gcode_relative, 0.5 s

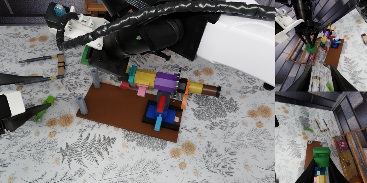R 299 81 275, 46 55 -69, 89 -25 39, 30. L 207 177 263, 51 -81 -29, -69 -19 -69, 49. Camera -30 4 590, 59 -2 -81, -2 -100 1

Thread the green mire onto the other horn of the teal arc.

T1 G91 G1 X3.3 Y-2.3 Z-4.7 A-0.4 B-0.1 C1.2 S0.0
T2 G91 G1 X0.0 Y0.0 Z0.0 A0.0 B0.0 C0.0 S49.6
